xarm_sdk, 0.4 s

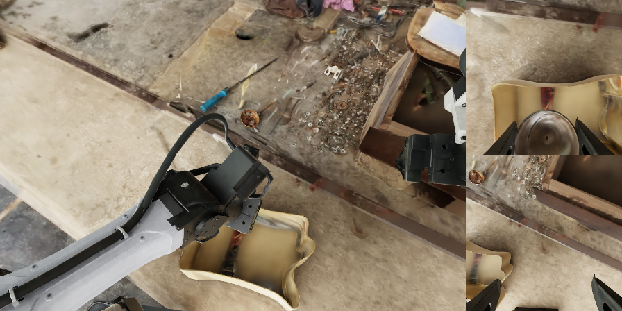R 278 -262 318, 47 2 -88, 0 -100 -2, 92. L 249 42 157, 43 -15 -89, -32 -95 1, 58. Camera 9 2 729, 53 9 -85, 12 -99 -3
right.set_servo_cartesian([277.7, -262.4, 317.5, -178.7, -27.9, -0.5])
right.set_gripper_position(850)
left.set_servo_cartesian([249.0, 42.4, 156.6, 179.6, -27.4, -18.4])
left.set_gripper_position(533)

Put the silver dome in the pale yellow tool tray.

right.set_servo_cartesian([277.7, -262.3, 317.6, -178.7, -27.9, -0.5])
left.set_servo_cartesian([228.7, 55.1, 111.2, 181.0, -27.9, -14.0])
left.set_gripper_position(328)
